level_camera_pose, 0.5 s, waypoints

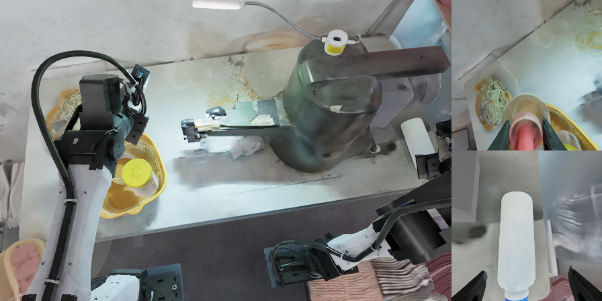R 559 787 320, 20 70 68, 93 -36 9, 86. L -210 635 360, -6 72 69, 88 36 -30, 31. Camera 874, 1 92 38, 100 -1 0
R640697330520570568593464509086 L447659340494572569588536470031

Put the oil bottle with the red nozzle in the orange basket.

L438657304495567574580546463000
